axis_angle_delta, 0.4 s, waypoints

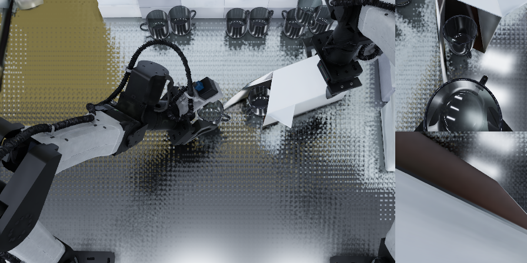R 399 -213 63, -4 8 -100, -94 -35 1, 86. L 310 31 58, 25 -74 -62, -93 -35 4, 51. Camera -9 16 852, 34 4 -94, 2 -100 -4

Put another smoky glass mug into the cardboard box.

right position: 0.0 0.0 0.0; rotation: -0.26 -0.04 0.97 0.1; gripper: 8.1
left position: 0.8 -2.0 -0.2; rotation: -0.36 -0.47 -0.80 4.2; gripper: 4.5
